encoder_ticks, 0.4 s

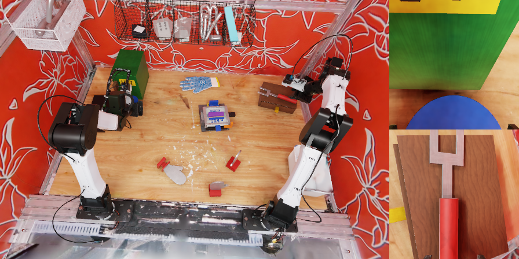R joints -23 141 137 -66 -26 -91, 537 -443 118, 44 30 -85, 88 -34 34, 34. L joints -1 113 49 30 1 0, 485 300 39, 83 -2 -56, -2 -100 0, 84. Camera -118 -13 857, 50 1 -86, 6 -100 2
1791,3657,3602,1299,1751,1011,34,2040,3329,2604,2386,2058,2046,84

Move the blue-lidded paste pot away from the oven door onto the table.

1790,3665,3613,1282,1743,1009,34,2039,3328,2601,2384,2058,2044,66
